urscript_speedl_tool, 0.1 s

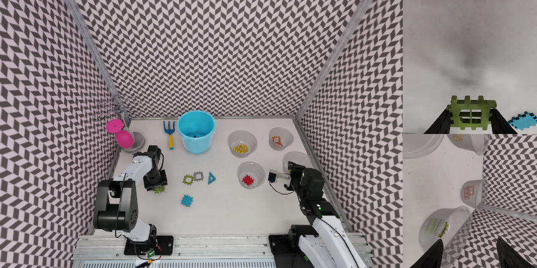R 392 736 381, 7 48 87, 2 -87 48, 64. L -219 841 342, 3 100 -7, 94 0 34, 48. Camera 892, -1 78 63, 100 1 0

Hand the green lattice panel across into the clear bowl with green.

speedl(in_tool([0.036, -0.033, -0.012, 0.09, 0.17, -0.09]), a=5) # right
rq_move(80) # right
speedl(in_tool([-0.110, 0.234, -0.006, -0.09, -0.36, -0.26]), a=5) # left
rq_move(167) # left
